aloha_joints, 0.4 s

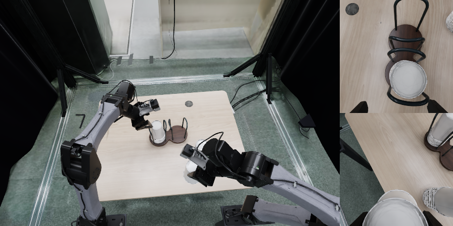R joints 55 58 65 -58 -3 -4, 141 -79 255, 29 55 -78, 87 -49 -2, 59. L joints -19 114 104 -59 30 55, 408 88 179, 13 -56 -82, -98 -19 -3, 69. Camera -86 9 954, 56 -2 -83, -7 -100 -2
[-0.323, 1.986, 1.814, -1.031, 0.515, 0.969, 0.75, 0.968, 1.015, 1.142, -1.020, -0.059, -0.062, 0.65]

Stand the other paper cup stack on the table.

[-0.335, 1.991, 1.833, -1.066, 0.536, 0.976, 0.74, 0.965, 0.991, 1.113, -1.019, -0.045, -0.059, 0.63]
